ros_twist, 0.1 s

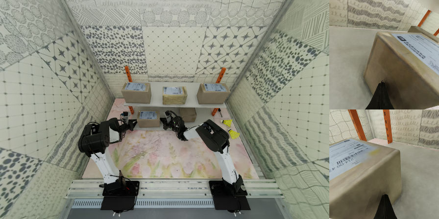R 445 84 71, 62 76 -21, 74 -65 -17, 0. L 433 275 72, 70 -68 -23, -58 -73 37, 0. Camera -36 57 783, 63 0 -77, 0 -100 0

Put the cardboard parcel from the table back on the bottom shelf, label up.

right_twist: {linear: {x: 0.008, y: -0.031, z: -0.003}, angular: {x: -0.02, y: -0.01, z: -0.06}}
right_gripper: {position: 0.000}
left_twist: {linear: {x: 0.016, y: 0.036, z: 0.010}, angular: {x: 0.07, y: -0.07, z: 0.06}}
left_gripper: {position: 0.000}
